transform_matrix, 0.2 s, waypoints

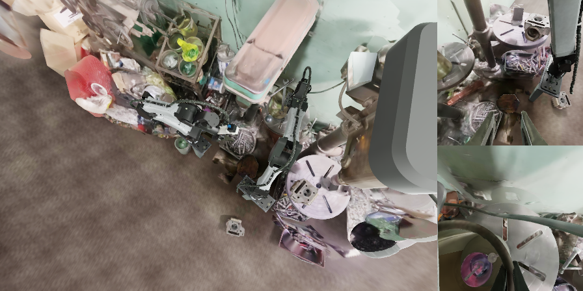R 507 -63 619, 60 13 -79, 31 -95 8, 8. L 92 34 708, 37 -76 -54, -90 -44 0, 30. Camera -171 -114 1680, 19 17 -97, 67 -74 0
right matrix: 0.740 0.310 0.597 0.507 0.292 -0.948 0.130 -0.063 0.606 0.078 -0.792 0.619; gripper: 0.008
left matrix: 0.241 -0.898 0.369 0.092 -0.482 -0.441 -0.757 0.034 0.842 0.004 -0.539 0.708; gripper: 0.030

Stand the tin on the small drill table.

right matrix: 0.713 0.340 0.613 0.510 0.282 -0.940 0.193 -0.051 0.642 0.035 -0.766 0.615; gripper: 0.000
left matrix: 0.241 -0.898 0.369 0.092 -0.484 -0.440 -0.756 0.034 0.841 0.004 -0.540 0.708
